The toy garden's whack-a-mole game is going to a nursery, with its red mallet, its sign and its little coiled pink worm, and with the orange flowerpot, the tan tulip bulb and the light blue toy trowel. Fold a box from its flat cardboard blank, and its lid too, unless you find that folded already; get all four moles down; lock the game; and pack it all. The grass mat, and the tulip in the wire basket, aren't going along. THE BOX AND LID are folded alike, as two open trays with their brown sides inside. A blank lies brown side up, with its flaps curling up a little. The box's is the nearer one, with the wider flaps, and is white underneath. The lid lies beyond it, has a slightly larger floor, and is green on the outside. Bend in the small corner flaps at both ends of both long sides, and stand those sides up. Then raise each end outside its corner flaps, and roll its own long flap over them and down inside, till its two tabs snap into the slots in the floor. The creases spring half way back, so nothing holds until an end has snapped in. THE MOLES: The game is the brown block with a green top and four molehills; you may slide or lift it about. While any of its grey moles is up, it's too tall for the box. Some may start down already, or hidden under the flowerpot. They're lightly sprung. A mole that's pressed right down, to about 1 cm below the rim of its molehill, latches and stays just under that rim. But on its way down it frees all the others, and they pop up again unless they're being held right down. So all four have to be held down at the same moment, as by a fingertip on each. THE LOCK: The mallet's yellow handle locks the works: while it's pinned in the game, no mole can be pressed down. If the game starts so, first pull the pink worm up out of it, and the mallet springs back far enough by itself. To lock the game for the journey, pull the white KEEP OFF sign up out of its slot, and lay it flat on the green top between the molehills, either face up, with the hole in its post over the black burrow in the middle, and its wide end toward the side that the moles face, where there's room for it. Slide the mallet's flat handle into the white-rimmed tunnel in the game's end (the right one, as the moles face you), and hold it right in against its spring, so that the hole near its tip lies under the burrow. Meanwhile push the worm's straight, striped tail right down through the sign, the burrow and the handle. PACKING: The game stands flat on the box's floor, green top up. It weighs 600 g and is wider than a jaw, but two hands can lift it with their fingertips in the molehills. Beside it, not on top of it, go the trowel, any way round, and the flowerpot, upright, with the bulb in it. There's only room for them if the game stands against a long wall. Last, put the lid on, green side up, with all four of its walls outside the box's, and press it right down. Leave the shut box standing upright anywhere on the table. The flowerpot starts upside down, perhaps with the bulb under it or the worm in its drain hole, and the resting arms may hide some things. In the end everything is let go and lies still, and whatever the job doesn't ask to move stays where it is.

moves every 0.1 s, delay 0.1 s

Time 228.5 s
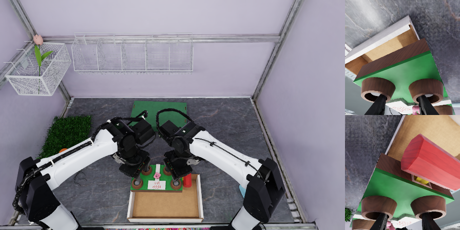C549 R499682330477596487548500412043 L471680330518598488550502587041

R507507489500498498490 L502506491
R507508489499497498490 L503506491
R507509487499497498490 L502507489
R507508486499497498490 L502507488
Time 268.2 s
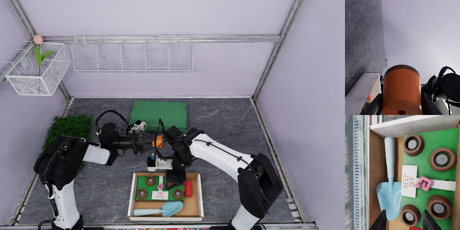C549 R496687328453582468499536593046 L483677368600501503501400502046

R518473526510501528509
R519472525510500528506
R518471525510500528508
R519471524510500528506
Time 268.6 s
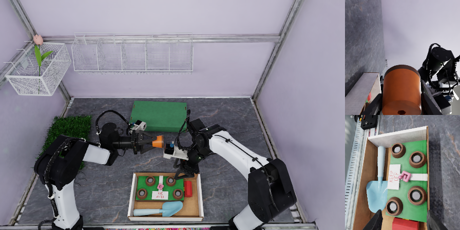C549 R504682338432569477497529596057 L483677368600501503501400502046

R508476524510500528509
R497483524510500527506
R489489525508501527508
R486492528508502527505
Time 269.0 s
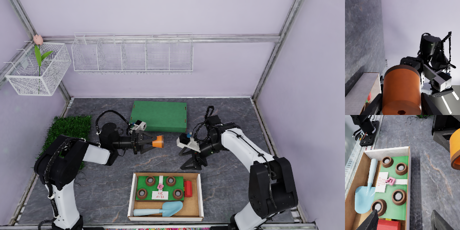C549 R506679346416551484493520598067 L483677368600501503501400502046

R487490532508503527508
R488488536509505527506
R489487535508504526509
R490486532508504524506
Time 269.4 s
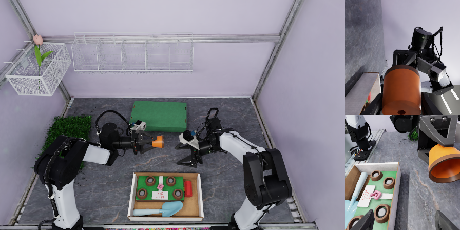C549 R503681355405530491494513599077 L483677368600501503501400502046

R492484530508503520500
R495483522507502515500
R496481521507502512506
R497483519506502511506
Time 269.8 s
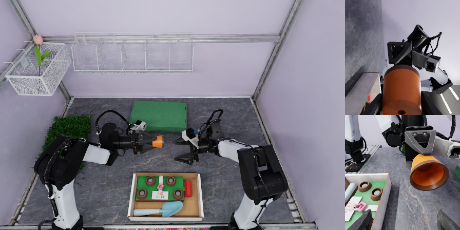C549 R500681361401515495496508600082 L483677368600501503501400502046

R497486517505502510500
R498487517504502509500
R498485517505502508500
R498483517506503508500
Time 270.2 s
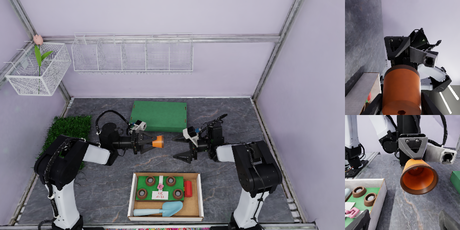C549 R499681364400507495496507600085 L483677368600501503501400502046

R499484514506503507500
R500485510505503505500
R501484507505503504500
R501485506505503503500
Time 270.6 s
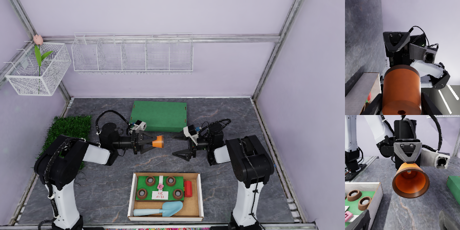C549 R499680366400502496496505600085 L483677368600501503501400502046

R501490506503503502500
R501493506501503501500
R501494507501503501500
R501495507501503500500
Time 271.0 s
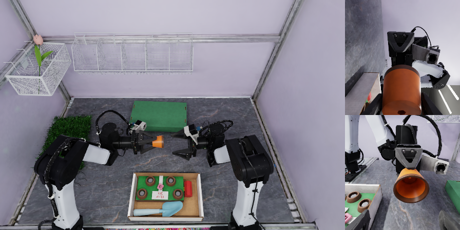C549 R499678366400501495495503600085 L483677368600501503501400502046

R501495507501503500500
R501495507500503500500
R501494507500504501500
R501494508501504501500
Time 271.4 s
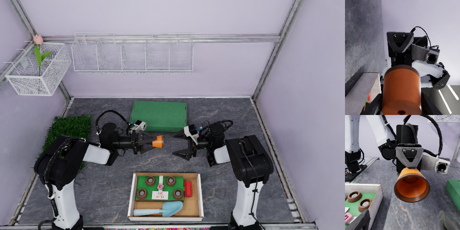C549 R499679366400501495495503600085 L483677368600501503501400502046

R501494508501504501500
R501495508501504500500
R501495508501504500500
R501495508500504500500
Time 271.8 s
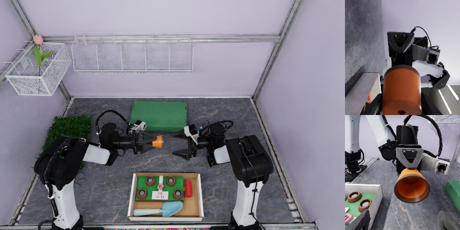C549 R499679366400501495495503600085 L483677368600501503501400502046

R501494508501504500500
R501494508501504501500
R501493508501504501500
R501493508501504501500
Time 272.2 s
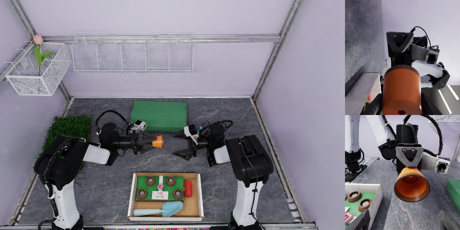C549 R499679366400501495495503600085 L483677368600501503501400503046

R501494508501504500500
R501495508501504500500
R501495508500504500500
R501494508501504500500
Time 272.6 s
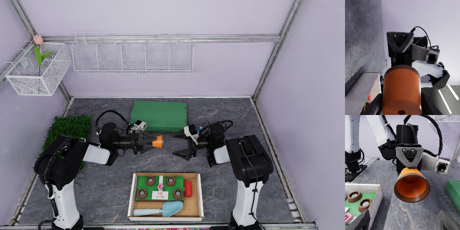C549 R499679366400501495495503600085 L483677368600501503501400503046

R501493508501504501500
R501493508501504501500
R501493508501504501500
R501494508501504500500
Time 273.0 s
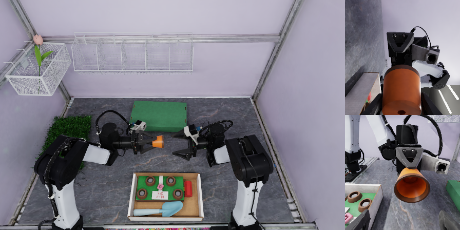C549 R499679366400501495495503600085 L483677368600501503501400503046

R501495508501504500500
R501495508501504500500
R501494508501504501500
R501493508501504501500
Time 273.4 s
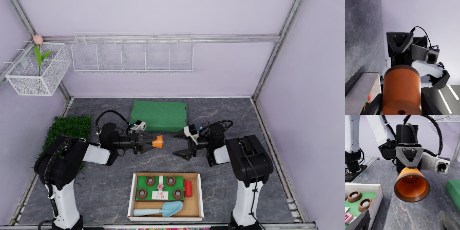C549 R499679366400501495495503600085 L483677368600501503501400503046

R501493508501504501500
R501494508501504500500
R501495508501504500500
R501495508500504500500
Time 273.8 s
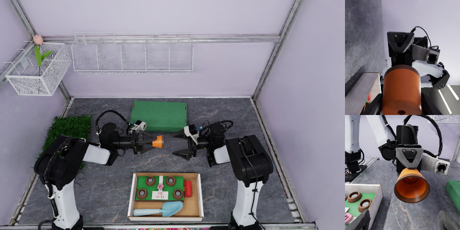C549 R499679366400501495495503600085 L483677368600501503501400503046

R501494508501504500500
R501493508501504501500
R501493508501504501500
R501493508501504501500
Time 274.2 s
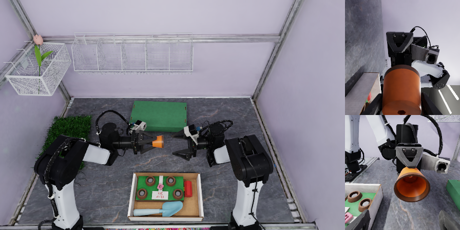C549 R499679366400501495495503600085 L483677368600501503501400503046

R501494508501504500500
R501495508501504500500
R501495508501504500500
R501494508501504501500
